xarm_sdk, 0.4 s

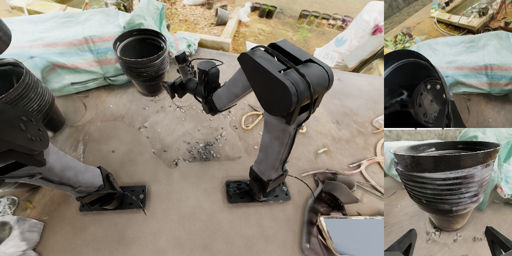R 411 44 132, 66 73 -16, 74 -67 -1, 92. L 350 416 450, 75 47 -47, 39 -88 -27, 4. Camera -85 -7 555, 52 -4 -85, -5 -100 1
right.set_servo_cartesian([411.1, 43.6, 132.0, -178.0, -80.6, 45.7])
right.set_gripper_position(850)
left.set_servo_cartesian([349.8, 415.9, 449.6, -149.8, -57.4, -2.2])
left.set_gripper_position(35)

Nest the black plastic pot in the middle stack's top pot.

right.set_servo_cartesian([412.3, 44.4, 132.3, -176.9, -80.5, 44.8])
left.set_servo_cartesian([353.8, 431.0, 424.8, -150.0, -51.9, -2.9])
left.set_gripper_position(0)
